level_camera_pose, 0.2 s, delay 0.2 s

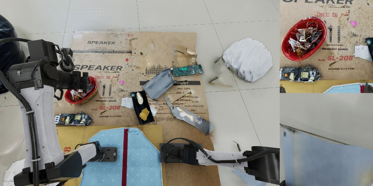R 630 788 -46, 19 97 14, 37 6 -93, 86. L -265 512 274, 0 91 41, 100 0 1, 92. Camera 834, -1 92 40, 100 1 0
R657697238519597514537506407086 L434628319500591541600500501092

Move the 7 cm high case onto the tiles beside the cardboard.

R657697239519597515537507407050
